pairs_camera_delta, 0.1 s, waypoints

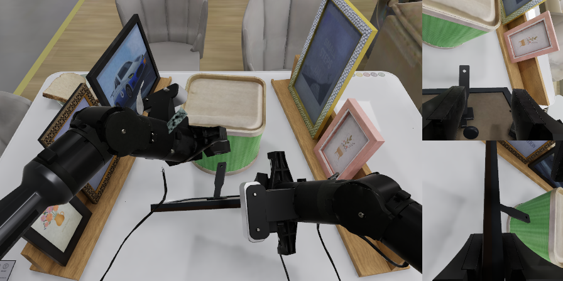R 70 105 546, -52 16 84, -8 -99 14, 15. L -4 17 558, 57 13 81, 82 -22 -54, 43. Camera 706, -1 -67 -75

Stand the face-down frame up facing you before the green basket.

R: position x=-15 y=+4 z=+5 rotation rx=-18.5 ry=-8.0 rz=+10.5 grip=-15 | L: position x=+0 y=+0 z=+0 rotation rx=+0.4 ry=+0.3 rz=-0.1 grip=+1
